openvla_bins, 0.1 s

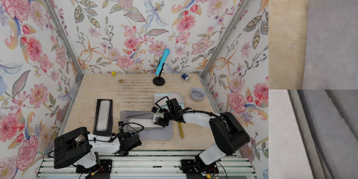R 157 207 893, -58 32 75, 30 -77 56, 64. L -74 301 850, -9 -6 99, 98 -16 8, 38. Camera 863, -1 -64 -77

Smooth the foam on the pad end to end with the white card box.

135 128 128 127 128 128 149 128 128 128 128 128 128 107
